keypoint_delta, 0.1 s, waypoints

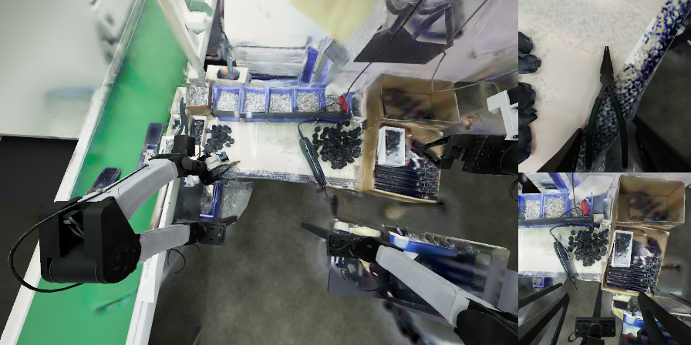R 418 321 126, 3 87 48, 100 0 -7, 95. L -207 626 158, 35 93 14, 42 -2 -91, 71. Camera 642, -3 97 23, 100 3 0

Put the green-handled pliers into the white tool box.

R500500500 L500500501474501556526499444
